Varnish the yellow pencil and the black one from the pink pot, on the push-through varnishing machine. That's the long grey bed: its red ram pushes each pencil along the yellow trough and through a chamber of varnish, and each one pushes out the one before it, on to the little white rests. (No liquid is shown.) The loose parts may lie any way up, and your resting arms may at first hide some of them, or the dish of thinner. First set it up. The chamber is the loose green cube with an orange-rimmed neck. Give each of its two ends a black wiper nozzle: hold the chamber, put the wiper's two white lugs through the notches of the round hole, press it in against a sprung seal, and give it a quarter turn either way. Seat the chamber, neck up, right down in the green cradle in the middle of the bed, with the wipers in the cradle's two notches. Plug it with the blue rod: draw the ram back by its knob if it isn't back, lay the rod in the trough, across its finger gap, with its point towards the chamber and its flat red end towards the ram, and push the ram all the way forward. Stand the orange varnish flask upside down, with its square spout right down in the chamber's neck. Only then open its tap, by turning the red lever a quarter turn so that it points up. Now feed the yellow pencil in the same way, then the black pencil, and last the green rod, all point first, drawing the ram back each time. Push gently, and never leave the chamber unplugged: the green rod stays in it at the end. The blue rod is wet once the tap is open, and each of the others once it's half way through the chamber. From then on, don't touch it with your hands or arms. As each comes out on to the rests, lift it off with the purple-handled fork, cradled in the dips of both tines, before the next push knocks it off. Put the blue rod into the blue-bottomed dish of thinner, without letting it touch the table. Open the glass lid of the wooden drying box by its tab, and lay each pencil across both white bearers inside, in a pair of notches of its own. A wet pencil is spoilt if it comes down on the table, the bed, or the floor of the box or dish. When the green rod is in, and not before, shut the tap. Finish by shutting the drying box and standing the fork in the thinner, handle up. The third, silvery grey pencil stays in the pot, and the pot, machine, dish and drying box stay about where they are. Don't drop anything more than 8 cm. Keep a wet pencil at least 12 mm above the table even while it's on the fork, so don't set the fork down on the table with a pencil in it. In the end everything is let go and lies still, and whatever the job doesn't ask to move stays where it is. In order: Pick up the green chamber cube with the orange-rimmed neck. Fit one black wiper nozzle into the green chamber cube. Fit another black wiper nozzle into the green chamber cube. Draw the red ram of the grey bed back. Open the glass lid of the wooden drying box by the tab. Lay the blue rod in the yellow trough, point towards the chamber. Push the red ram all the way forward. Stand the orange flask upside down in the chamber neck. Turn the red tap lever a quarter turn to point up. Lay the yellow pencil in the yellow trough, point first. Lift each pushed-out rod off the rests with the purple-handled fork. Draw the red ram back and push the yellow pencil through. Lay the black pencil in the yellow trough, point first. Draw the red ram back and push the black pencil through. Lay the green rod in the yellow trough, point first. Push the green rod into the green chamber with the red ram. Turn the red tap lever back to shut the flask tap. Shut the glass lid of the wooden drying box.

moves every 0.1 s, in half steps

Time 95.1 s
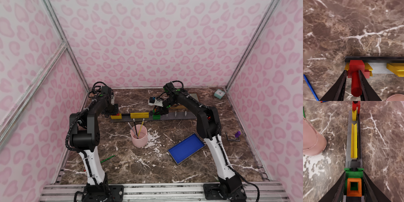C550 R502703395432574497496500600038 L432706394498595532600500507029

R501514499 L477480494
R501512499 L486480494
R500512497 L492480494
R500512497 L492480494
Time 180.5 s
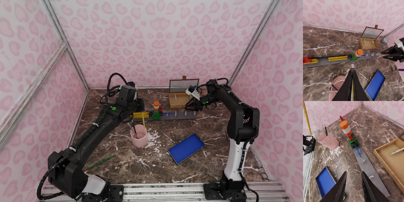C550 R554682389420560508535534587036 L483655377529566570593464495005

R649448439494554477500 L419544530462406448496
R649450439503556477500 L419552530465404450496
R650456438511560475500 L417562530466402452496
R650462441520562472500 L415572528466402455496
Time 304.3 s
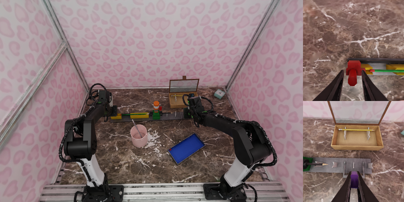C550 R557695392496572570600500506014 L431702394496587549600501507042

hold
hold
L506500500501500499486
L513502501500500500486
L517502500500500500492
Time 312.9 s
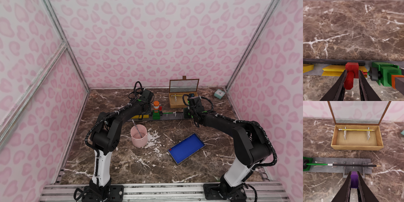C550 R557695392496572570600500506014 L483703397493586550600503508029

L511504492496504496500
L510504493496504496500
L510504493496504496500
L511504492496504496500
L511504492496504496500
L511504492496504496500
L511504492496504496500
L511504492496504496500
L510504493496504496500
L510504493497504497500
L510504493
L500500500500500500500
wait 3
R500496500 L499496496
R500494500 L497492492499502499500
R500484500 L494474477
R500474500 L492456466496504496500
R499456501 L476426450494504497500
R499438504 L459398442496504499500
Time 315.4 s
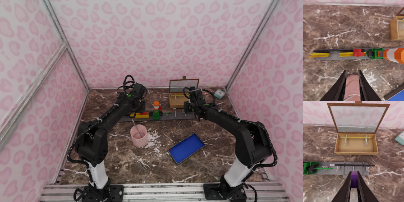C550 R557683397497571571600500505014 L475681385501589546600497504029

R503482579 L411418473506494508500
R500514593 L431434482507496507500
R499532598493496499490 L449454491506496508500
R497530599493494499490 L458466497506496508500
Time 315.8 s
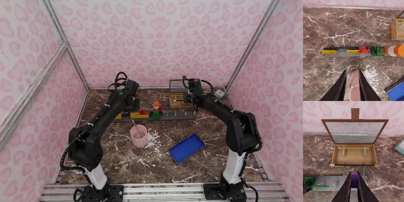C550 R558684414498571571600500503014 L470675382500589546600497504029

R497518591497494500490 L460470500508496508500
R496512581499494501490 L462472501508496508500
R496510552497494500490 L462472501508496508500
R496510533497494500490 L463472503510494507500
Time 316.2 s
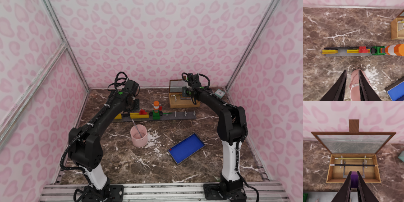C550 R558685426498570571600500504014 L469674382500589545600498504029

R494510511496494499490 L463472503510494507500
R493508504497496500490 L463472503510494507500
R494506503 L463472503510494507500
R494506503 L463472503510494507500
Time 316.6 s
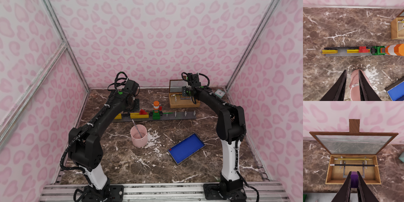C550 R558686427497571571600499504014 L469674382500589545600498504029

R494506503 L463472503510494507500
R494506503 L466476503508494506500
R494506503 L473486501506496506500
R494506503 L486500500501498507500
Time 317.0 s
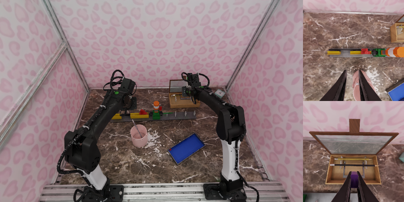C550 R558686427497571571600499505014 L466670382499587549600498506029

R494504503 L492506500
R496502501 L494508500
L494508500
L494508500
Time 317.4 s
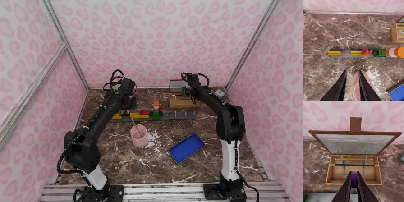C550 R558687428497571570600500505014 L465670383498587549600499506029

L496508499
L496508499
L496508499
L496508499
L496508499
L496508499
L497508500
L499508499
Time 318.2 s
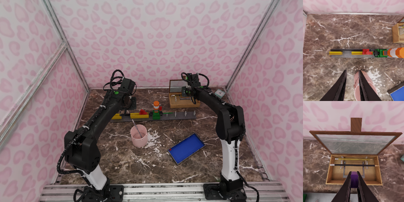C550 R558687428496571570600500506014 L465670383497587550600501506029

L499508499
L499508499
L500508500
L501506499
L501506499
L501506499
L500506500
R500502500 L500506500
R501504501 L500506500
R501510501 L501506499
R499516501 L500506500
R499524501 L500506500
R499532501 L500506500
R500540500 L501506499
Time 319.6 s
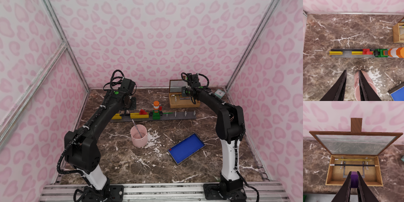C550 R557688428496571571600500506014 L465670383496587550600501506029

R500544500 L501506499
R500546500 L500506500
R499542501 L500506500
R499542499 L500506500
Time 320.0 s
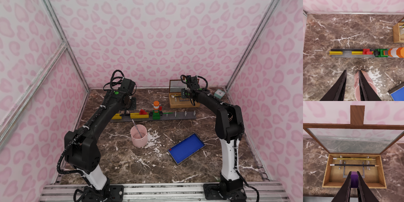C550 R557692428496571570600500506014 L465670383496587549600501506029

R500540500 L500506500
R500538500 L500506500
R500536500 L500504500
R500530497 L500504500
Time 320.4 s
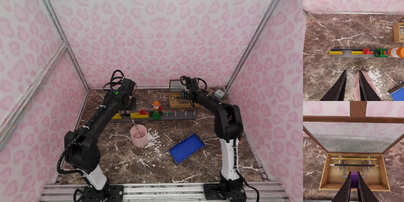C550 R557695428496571570600500506014 L465670383496587549600501506029

R500526497 L500504500
R500522497 L501504501
R500520497 L501504501
R501522496 L503504500
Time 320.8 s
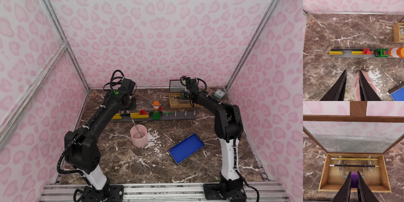C550 R557696429496571571600500506014 L465670383496587549600501506029

R503522494 L500504500
R501520496 L500504500
R501514499 L500504500
R501512499 L501504501
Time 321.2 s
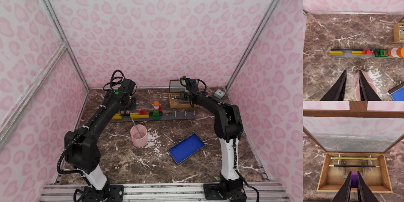C550 R557697428496571570600500506014 L465670383496587549600501506028

R501512499 L500504500
R500510497 L500504500
R500512497 L501504501
R500512497 L501504501
R500510497 L501504501
R500512497 L500504500
R503512497 L500504500
R503512497 L500504500
R503512497 L501504501
R500512497 L501504501
R500512497 L500504500
R500510497 L500504500
R500510497 L500504500
R500508497 L503504500
R500510497 L501504501
R501508496 L500504500
R501510496
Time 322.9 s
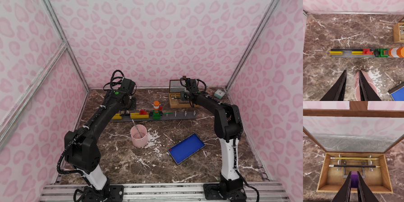C550 R557697428496571571600500506014 L465670383496587549600501506028

R500510497
R500508497 L501504501
R501506499 L501504501
R501506499 L501504501
R500506494 L500504500
R500506492
R500508483
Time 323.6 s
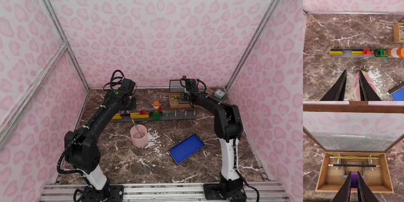C550 R557699428496571570600500506014 L465670383496587549600501506028

R500502475
R500494472
R501490467
R501490467
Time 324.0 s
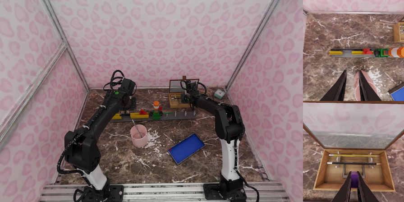C550 R558700426496570571600500506014 L464671382496587549600501506028

R500490469
R499490476
R497490477
R497490480
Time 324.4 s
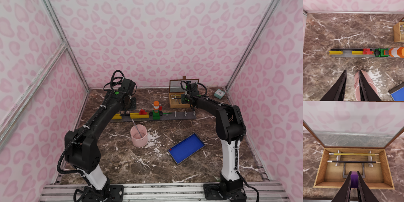C550 R558700425496570571600500506014 L464671382496587549600501506028

R497490480
R499490479494500500490
R499490479494500500490
R497490480
R497490480
R499490479
R497490480
R497490480
R497490480
R499490479
R497490480
R499490482
R497490483
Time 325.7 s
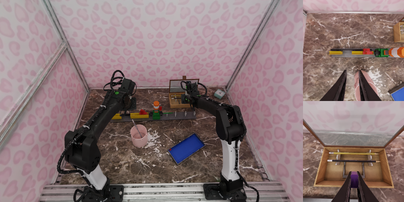C550 R558700424496571571600500506014 L464671382496587549600501506028

R496490484
R496490484
R496490484
R497490486
R496490484
R497490489
R497490492
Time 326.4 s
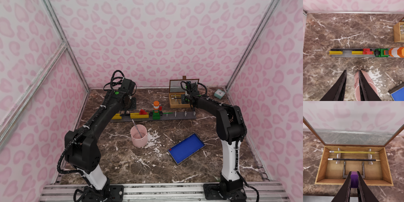C550 R558700423496571570600500506014 L464671382496587549600501506028

R499492493
R499490493
R499490493
R499490493
R497490492
R497490492
R497490494
R497488497
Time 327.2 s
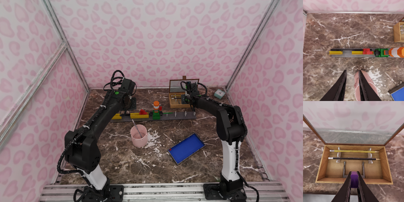C550 R558700422496572569600500506014 L465671382496587549600501506028

R499488499
R499488499
R499488499
R497488500
R497488500
R497488500
R497488500
R497488500
R497488500
R499488501
R500490503
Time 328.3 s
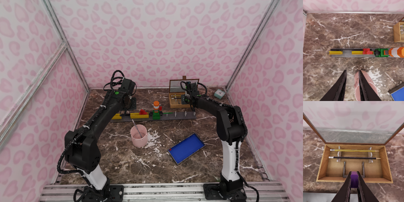C550 R558700422496573569600500506014 L465671382496587549600501506028

R500490503
R500490503
R500490503
R500490503
R500490503
R499494504
R500498503
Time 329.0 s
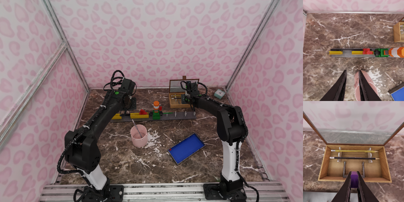C550 R558699422496572569600500506014 L465671382496587549600501506028

R500500503
hold
R501500504
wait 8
R500492503
R501486504
R500466503
R500448503
R499426501
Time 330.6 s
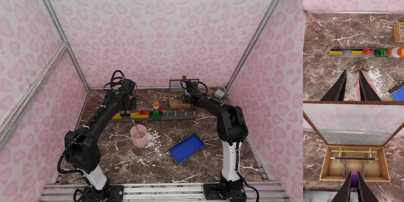C550 R558696422496572569600500506014 L465671382496587549600501506028

R499412496
R489410469501496499490
R479418445499492499490
R466432407496484499490
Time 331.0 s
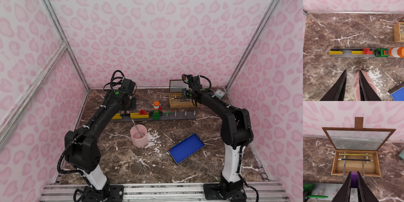C550 R555681419494569572600501508014 L465671382496587549600501506028

R460450378494480497490
R465474354490476496490
R465482349492476494490
R473492346493474496490
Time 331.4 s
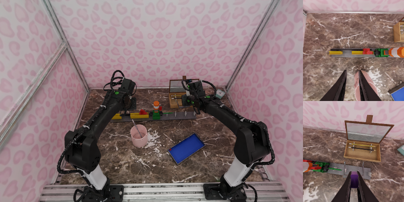C550 R550673399487570570599501517014 L465671382496587549600501506028

R479500346496474496490
R490514346496472496490
R494524347494472494490
R500540350494472494490
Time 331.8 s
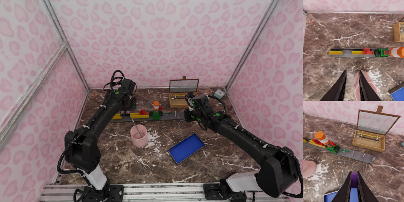C550 R548672370477570568595501531014 L465671382496587549600501506028

R504552352494472494490
R511570356494472494490
R517578361494472494490
R517582381494474494490
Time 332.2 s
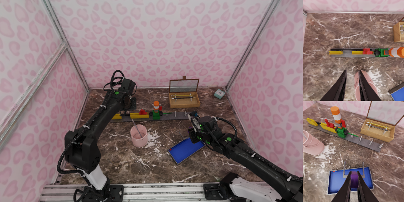C550 R550680346468569564590501544014 L465671382496587549600501506028

R516580400494476494490
R510564434494482494490
R507550456496486493490
R503532477496490493490
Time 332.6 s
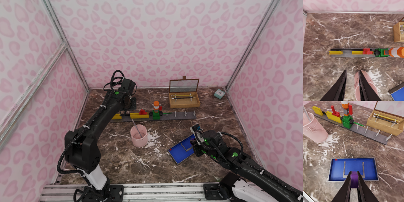C550 R552688336463569562586501551014 L465671382496587549600501506028

R500524486496492493490
R499518493494494494490
R499518493494494494490
R499518493494496494490
R500518494494496494490
R500518494494496494490
R500518494494496494490
R500518494494496494490
R500518494494496494490
R500518494494496494490
R500516494494496494490
R500516494494496494490
R500516494494496494490
R501516496496498493490
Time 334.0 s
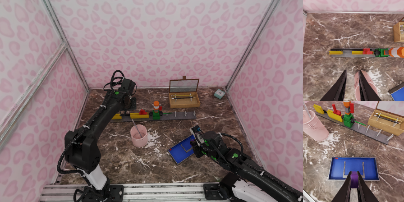C550 R552689335462569561585500552014 L465671382496587549600501506028

R501516496496498493490
R501516496494498494490
R501514496496498496490
R501514496496498496490
R501514496496498496490
R501514496496498496490
R501514496496498496490
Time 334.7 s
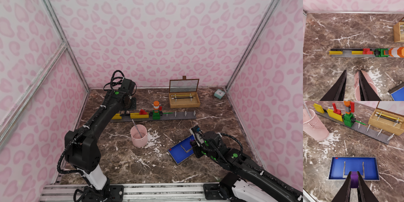C550 R552689335462570561585500552014 L465671382496587549600501506028

R501512496496498496490
R503510497
R501506499
R501504499
